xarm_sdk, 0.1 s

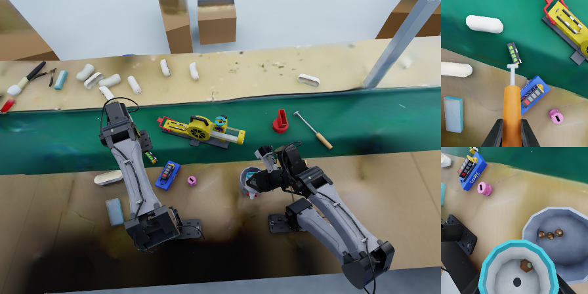R 126 -79 136, 25 63 -74, 39 -76 -52, 56. L 235 318 232, 35 12 -93, 34 -94 1, 18. Camera -193 49 982, 48 -1 -88, -6 -100 -2
right.set_servo_cartesian([126.3, -79.0, 136.3, -144.9, -25.8, 10.4])
right.set_gripper_position(517)
left.set_servo_cartesian([234.8, 317.7, 231.6, 179.6, -21.6, 20.2])
left.set_gripper_position(162)

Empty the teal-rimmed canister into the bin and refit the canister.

right.set_servo_cartesian([118.4, -78.0, 137.2, -143.6, -24.8, 10.9])
right.set_gripper_position(134)
left.set_servo_cartesian([234.7, 317.6, 231.5, 179.6, -21.6, 20.2])
left.set_gripper_position(0)
